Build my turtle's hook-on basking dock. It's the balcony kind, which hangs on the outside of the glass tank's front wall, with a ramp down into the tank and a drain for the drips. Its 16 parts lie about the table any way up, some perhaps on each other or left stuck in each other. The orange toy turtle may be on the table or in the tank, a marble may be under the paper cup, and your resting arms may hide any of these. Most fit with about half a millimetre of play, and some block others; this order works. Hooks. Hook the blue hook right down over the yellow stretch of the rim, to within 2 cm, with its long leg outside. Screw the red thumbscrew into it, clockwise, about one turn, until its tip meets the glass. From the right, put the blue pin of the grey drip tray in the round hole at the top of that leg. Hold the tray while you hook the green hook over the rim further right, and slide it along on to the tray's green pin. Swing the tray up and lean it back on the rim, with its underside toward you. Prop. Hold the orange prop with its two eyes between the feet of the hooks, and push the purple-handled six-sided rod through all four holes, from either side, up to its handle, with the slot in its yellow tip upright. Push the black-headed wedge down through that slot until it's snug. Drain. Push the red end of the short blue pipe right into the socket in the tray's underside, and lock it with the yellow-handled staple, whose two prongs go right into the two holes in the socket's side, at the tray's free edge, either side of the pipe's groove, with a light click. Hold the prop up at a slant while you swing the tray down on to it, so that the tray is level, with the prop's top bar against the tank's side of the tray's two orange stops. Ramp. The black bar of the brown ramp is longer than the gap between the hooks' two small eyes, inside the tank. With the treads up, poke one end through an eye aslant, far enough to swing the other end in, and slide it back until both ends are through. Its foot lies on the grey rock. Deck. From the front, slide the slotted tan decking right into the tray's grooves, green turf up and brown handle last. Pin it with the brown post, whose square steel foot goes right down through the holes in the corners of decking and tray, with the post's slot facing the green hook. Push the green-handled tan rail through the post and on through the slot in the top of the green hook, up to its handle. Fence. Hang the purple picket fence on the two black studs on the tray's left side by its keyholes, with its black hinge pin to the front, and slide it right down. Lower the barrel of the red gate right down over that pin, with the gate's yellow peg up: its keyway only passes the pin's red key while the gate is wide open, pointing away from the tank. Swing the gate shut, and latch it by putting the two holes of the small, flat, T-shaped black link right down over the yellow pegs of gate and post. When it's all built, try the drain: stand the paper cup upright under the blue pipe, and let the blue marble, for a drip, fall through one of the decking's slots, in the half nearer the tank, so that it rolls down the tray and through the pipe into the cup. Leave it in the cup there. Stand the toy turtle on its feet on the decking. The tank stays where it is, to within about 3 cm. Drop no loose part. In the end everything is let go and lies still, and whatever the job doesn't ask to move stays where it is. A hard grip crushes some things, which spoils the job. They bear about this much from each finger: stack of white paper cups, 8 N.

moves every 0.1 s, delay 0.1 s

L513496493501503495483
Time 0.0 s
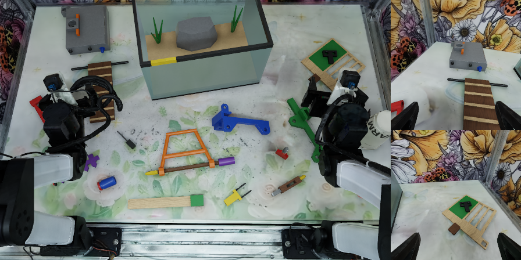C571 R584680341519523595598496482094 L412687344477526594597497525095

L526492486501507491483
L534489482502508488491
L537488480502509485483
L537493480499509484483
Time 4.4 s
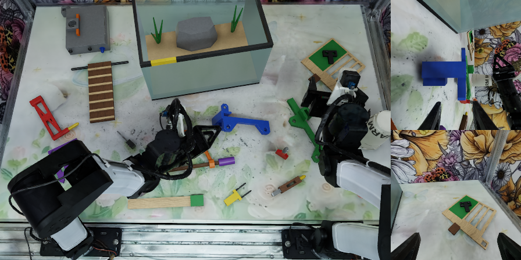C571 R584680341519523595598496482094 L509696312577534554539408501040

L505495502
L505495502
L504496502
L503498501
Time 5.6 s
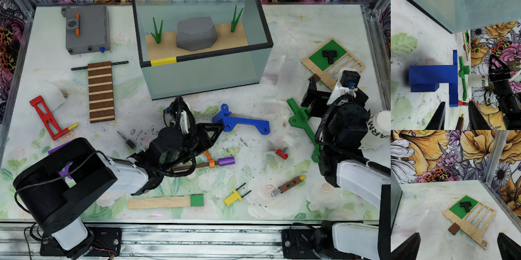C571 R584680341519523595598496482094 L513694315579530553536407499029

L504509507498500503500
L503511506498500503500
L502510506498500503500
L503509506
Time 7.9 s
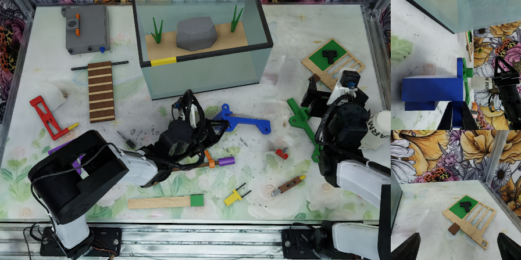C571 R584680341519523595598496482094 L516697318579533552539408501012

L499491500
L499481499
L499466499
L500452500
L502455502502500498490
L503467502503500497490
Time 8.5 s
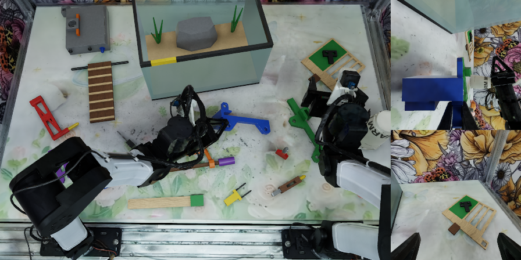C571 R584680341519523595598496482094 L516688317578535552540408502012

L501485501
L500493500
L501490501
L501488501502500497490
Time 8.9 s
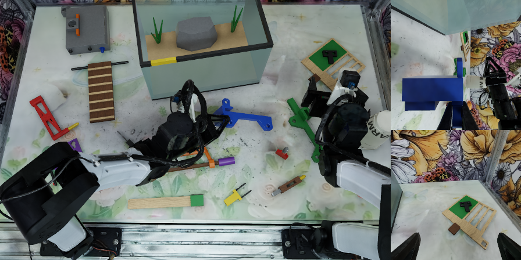C571 R584680341519523595598496482094 L516688317578536551541409502012

L501487501502500497490
L501488501502500497490
L501489501502500497490
L501492501
L501495501
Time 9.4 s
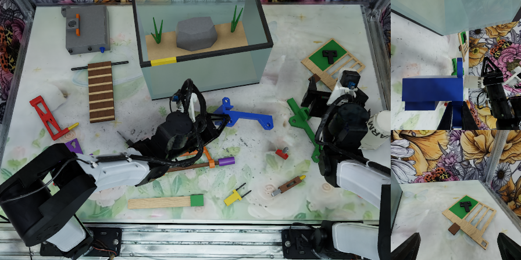C571 R584680341519523595598496482094 L516686317578535552540408501012

L501496501
L501496501
L501497501
L501498501
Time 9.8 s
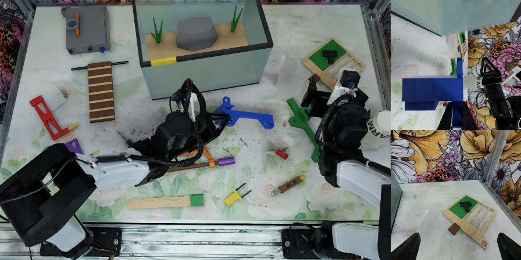C571 R584680341519523595598496482094 L516685318579534552539408501012

hold
hold
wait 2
L493487505499497508490
L485474509498494515490
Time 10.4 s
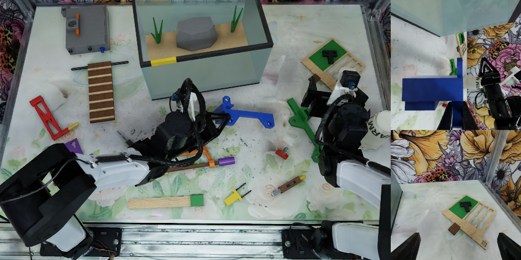C571 R584680341519523595598496482094 L516684318578534552539408501012

L478464513497493521490
L471468513496492527490
L466487510492492533490
L463504506488492538490
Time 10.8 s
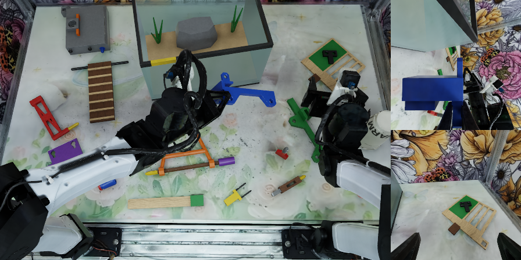C571 R584680341519523595598496482094 L513661325571538560548412500012

L461510503487494539490
L459507503487495539490
L459510503487496539490
L460516503486496540490
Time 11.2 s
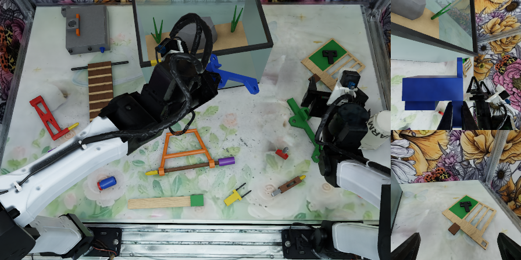C571 R584680341519523595598496482094 L506649330555556562568427507012

L460525502485497540490
L458528501484497540490
L457527500484498540490
L457524500485499539490
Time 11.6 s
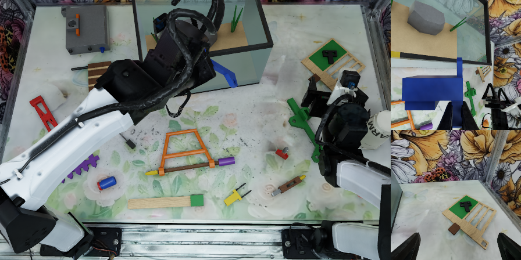C571 R584680341519523595598496482094 L500647335535573559585448514012

L458523499484501539490
L458522498484501538490
L464523495486501532490
L464526493486501530490
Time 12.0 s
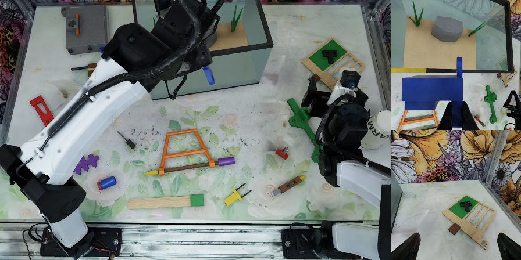C571 R584680341519523595598496482094 L494645339516582555594470516012

L466526492486502528490
L470523496488501525490
L475525496490501521490
L478527494491501518490
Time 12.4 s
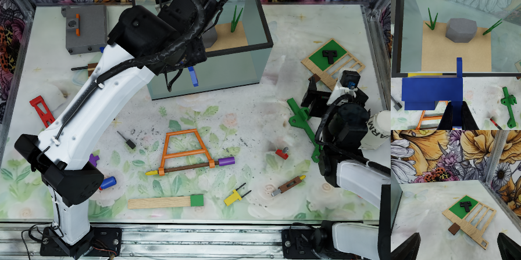C571 R584680341519523595598496482094 L489646340505586551597484516012

L482527495493501515490
L484528498494500514490
L485527499495500512490
L486521500496500511490
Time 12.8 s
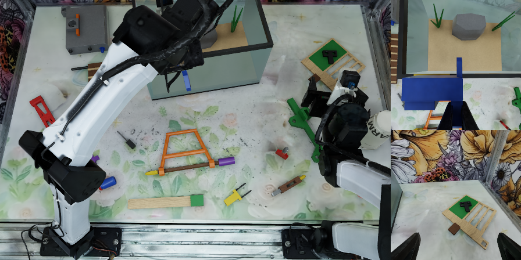C571 R584680341519523595598496482094 L487650340501588548598490516012

L487517499497500510490
L488512497497499509490
L488512496496499509490
L487512494496499509490
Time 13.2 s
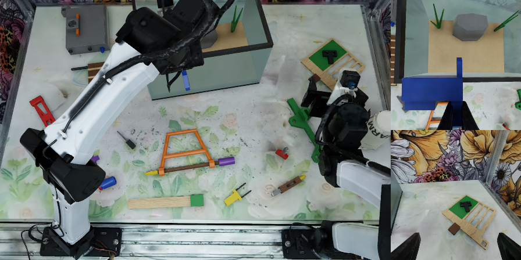C571 R584680341519523595598496482094 L487652342501587549598491516012

L487512494496499509490
L487512494496499509490
L489512494496500508490
L491510495496500507490
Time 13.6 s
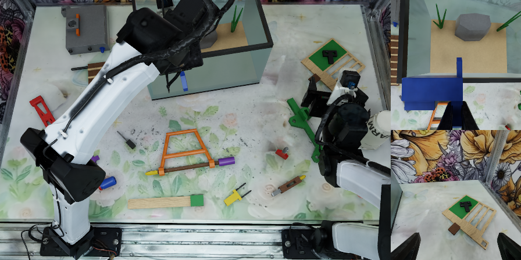C571 R584680341519523595598496482094 L485653341497588548598494516012

L494507496497500505490
L497504498498500503490
L500503500
L502503501
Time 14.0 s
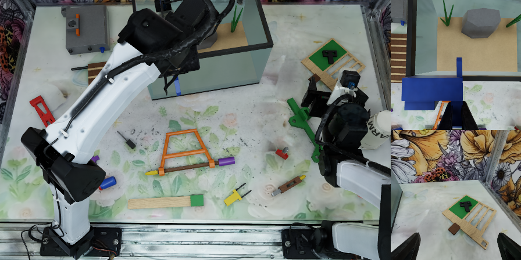C571 R584680341519523595598496482094 L483654340493589546599499517012

L503502502
L503500502
L502498501
L502497500
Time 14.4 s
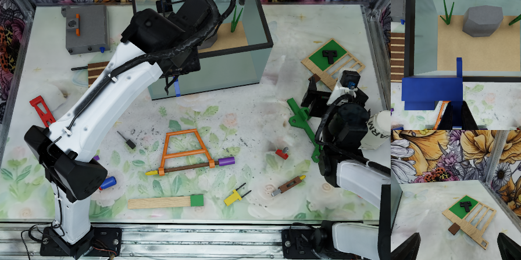C571 R584680341519523595598496482094 L484655340492589545599500516012

L501498500
L501498500
L501498500
L501498500
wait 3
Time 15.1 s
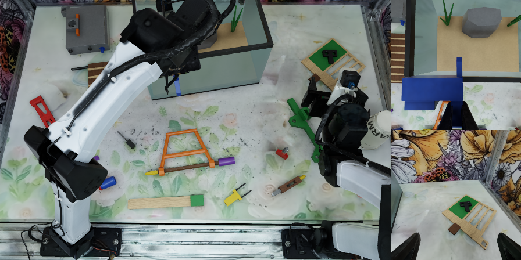C571 R584680341519523595598496482094 L484655340493589546599500516012

hold
L501504501
L501507502500501499490
L501510502
L500512501
L499508501
L499506499502501498490
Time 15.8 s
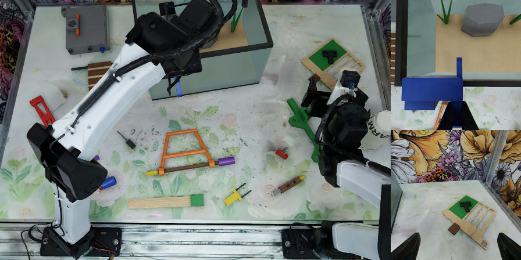C571 R584680341519523595598496482094 L484660341492589545599501516012

L499503499503500498490
L499502499503500498490
L499500499502500498490
L499501499502500498490
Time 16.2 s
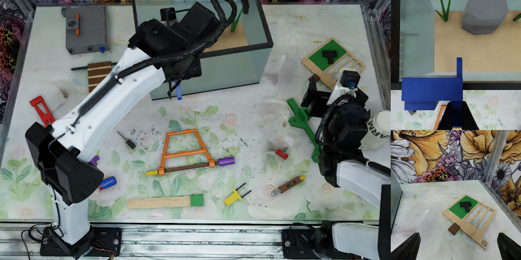C571 R584680341519523595598496482094 L484663341492589545599501515012

L499502499
L499504499
L499504499
L499504499
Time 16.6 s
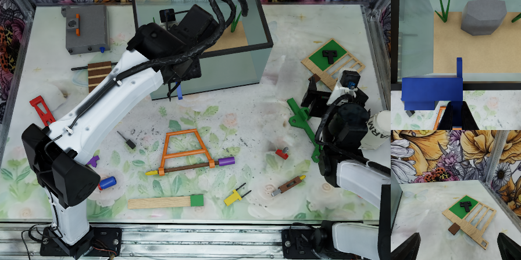C571 R584680341519523595598496482094 L484663341493588547599499515012

L499504499
L499504499
L499504499
L499504499
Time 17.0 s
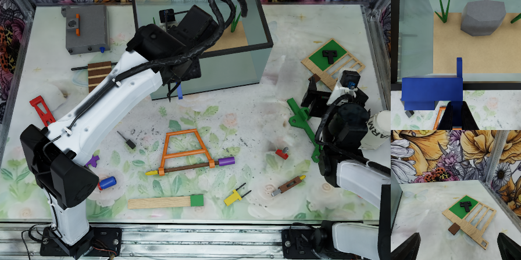C571 R584680341519523595598496482094 L484663341494588548599499515012

L499504499
L499504499
L499504499
L499504499
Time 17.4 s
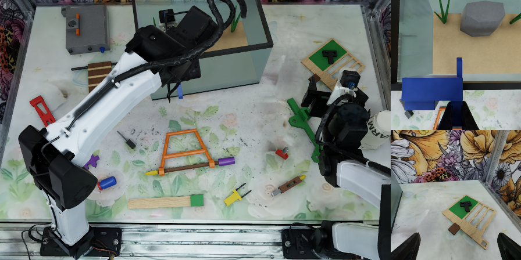C571 R584680341519523595598496482094 L484663341494588548599498515012

L499504499
L499504499
L499503499
L499503499499500500524
L499503499499500500524
L499502499499500500519
L502496501
L502495501
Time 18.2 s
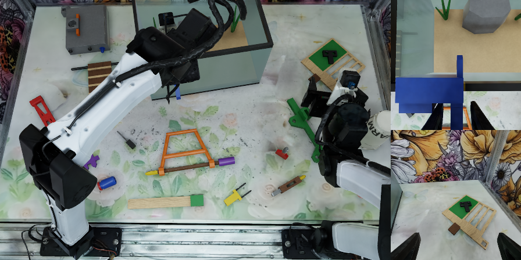C571 R584680341519523595598496482094 L483665341493588546599500515035

L502495501
L502489498
L502484495
L503475488
L503470482
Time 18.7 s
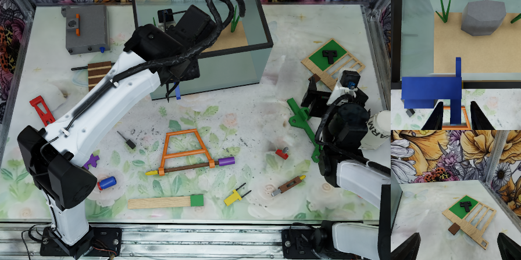C571 R584680341519523595598496482094 L484661341494588548599498515035

L502478484
L501490487
L498503492498499503500
L498503495499499503500
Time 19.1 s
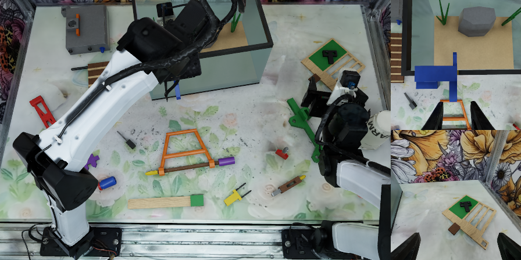C571 R584680341519523595598496482094 L484654337495588548599497515035

L499502497
L499502498
L500502498
hold
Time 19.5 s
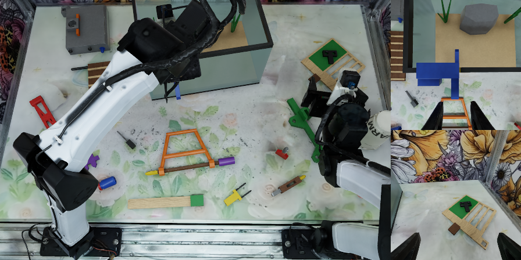C571 R584680341519523595598496482094 L484655337495588547599498515035

L499502500
L498502500
L498502500
L499502500
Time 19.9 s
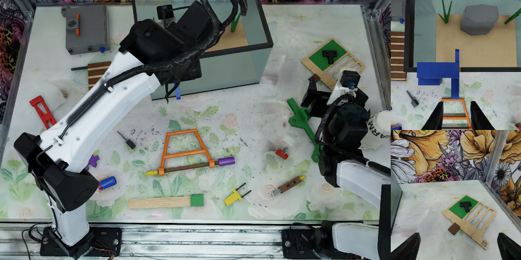C571 R584680341519523595598496482094 L484655336493588548599499515035

hold
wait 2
R487507496494497502491
R473513492488494504491
R463517485482491505485
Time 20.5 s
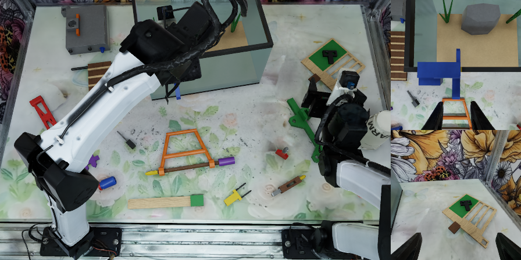C571 R581682340516528595599495484086 L484655336493588547599499515035

R461517481480491506490
R475515485484495505495
R477519480482495504490
R476522475480495504490
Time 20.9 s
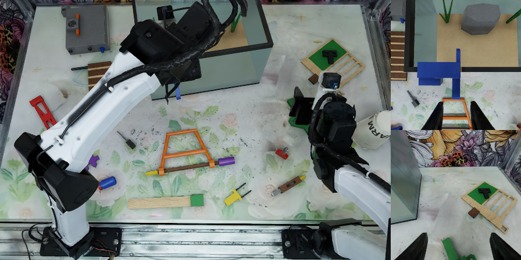C571 R570685335506542590600498494072 L484655336493588547599499515035

R479514478484496503495
R480511474484496503491
R481513469481496502491
R484512471483497502494
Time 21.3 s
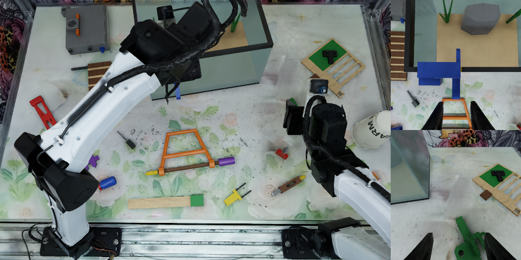C571 R563689328499556583600500501058 L484655336493588547599499515035

R485511467483497501500
R487512461481497500500
R489510463483497500500
R493508460483497499500
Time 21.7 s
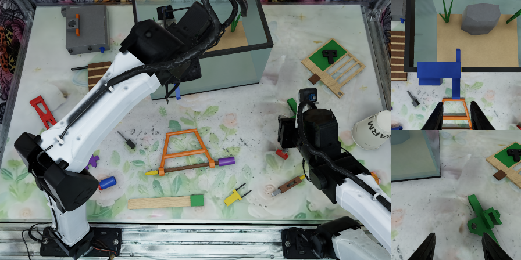C571 R557691318494568573600502507057 L484655336493588547599499515035

R496508458482498498500
R495508457482497497500
R498505469487499498500
R502505473488500498500
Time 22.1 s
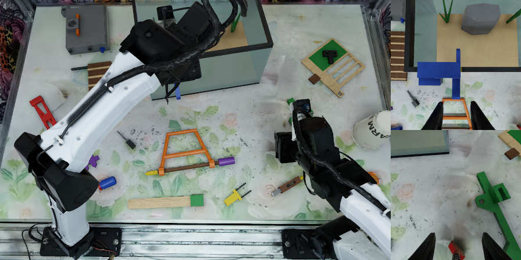C571 R554693308492577563599501511057 L484655336493588547599499515035

R504504475490500497500
R502501476491500498500
R501499479492499498500
R502499482493500498500
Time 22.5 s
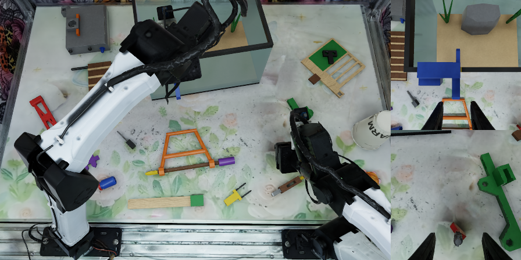C571 R554694301493583556599500513057 L484655336493588548599499515035

R502499485494500498500
R502499486495500499500
R502498487496501499500
R501497487496501499500
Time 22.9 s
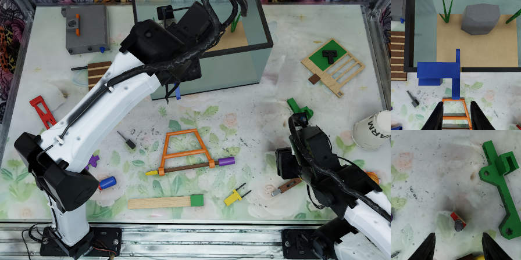C571 R555695297493585552599500513057 L484655336493588548599499515035

R500497489496500499500
R502496493
R502496496
R502496497
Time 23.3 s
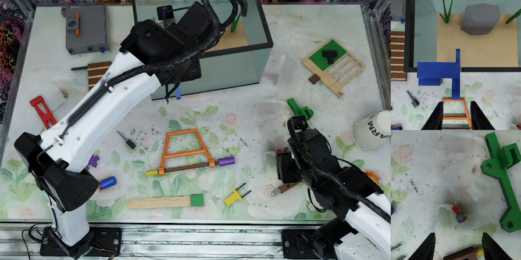C571 R554695295494587549599499514057 L484655336493588548599499515035

R501496498
R501495499
R500496499
R501498499
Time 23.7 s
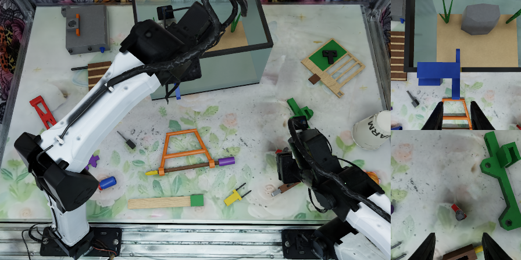C571 R555694295494587549599499514057 L484655336493588548599499515035

hold
hold
hold
hold
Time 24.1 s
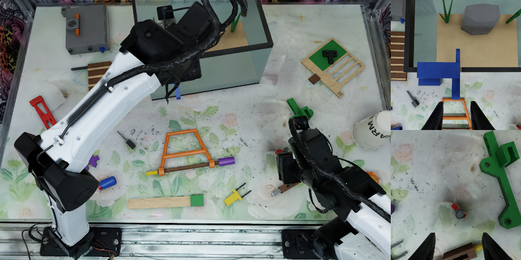C571 R555694294494587548599499514057 L484655336493588548599499515035

hold
R500508506501499500482
R499515511501499501482
R499521513501498501491
R498519509
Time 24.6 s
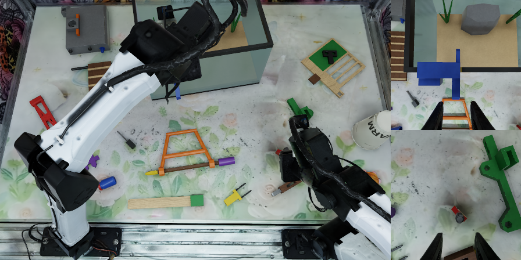C571 R555695297493586550599500512040 L484655336493588548599499515035

R497517508500496500500
R496514508501496501500
R497514508501496501500
R498515506500497501500
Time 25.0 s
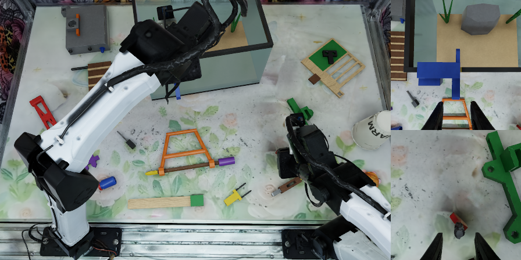C571 R554699299493587549599500514040 L484655336493588548599499515035

R498512504500497500500
R498512504500497500500
R499513503
R499515502
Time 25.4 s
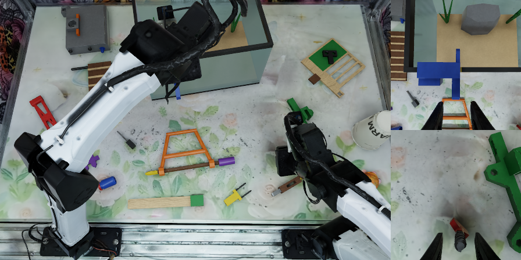C571 R554701301492587550599500514040 L484655336493588548599499515035

R500513501
R499510500
R500508499
R500508498
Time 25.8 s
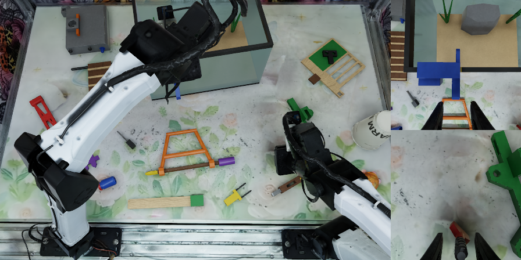C571 R554702302492586550599500515040 L484655336493588548599499515035

R501509497
R501509497
R501508497
R500504499
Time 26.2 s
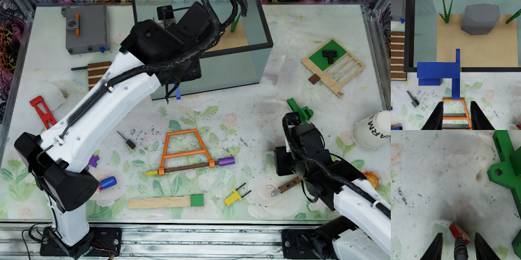C571 R554704301492587549599500516040 L484655336493588548599499515035

hold
hold
hold
hold
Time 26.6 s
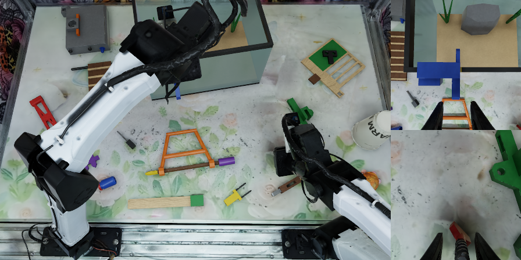C571 R554704301491587549599500517040 L484655336493588548599499515035

hold
R501500499500500500461
R500500500500500500461
R500500500500500500483
